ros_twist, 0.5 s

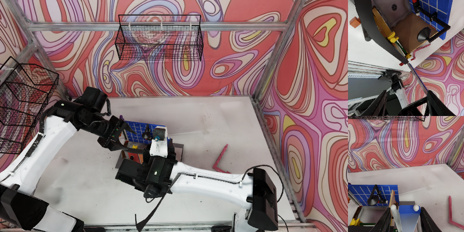R 247 -31 289, 95 -17 -26, -18 -98 1, 37. L 268 101 270, 6 -63 -77, 73 -50 47, 54. Camera -120 -59 872, 64 -1 -77, -1 -100 0

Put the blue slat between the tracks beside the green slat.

right_twist: {linear: {x: -0.001, y: 0.000, z: -0.014}, angular: {x: 0.00, y: 0.00, z: 0.00}}
right_gripper: {position: 0.036}
left_twist: {linear: {x: 0.000, y: 0.000, z: 0.000}, angular: {x: 0.00, y: 0.00, z: 0.00}}
left_gripper: {position: 0.054}
